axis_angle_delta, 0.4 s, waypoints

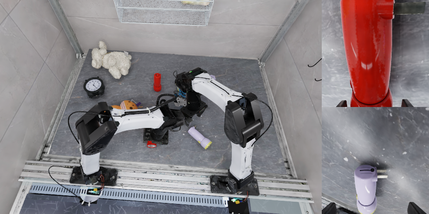R 264 -124 84, -25 -13 -96, 73 -68 -9, 78. L 164 57 37, -3 22 -97, 3 -97 -22, 61. Camera -113 8 840, 50 3 -87, 6 -100 1

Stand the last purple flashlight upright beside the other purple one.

right position: 0.0 0.0 0.0; gripper: 7.9
left position: 10.2 1.3 5.0; rotation: -0.82 0.57 0.08 23.3; gripper: 7.9
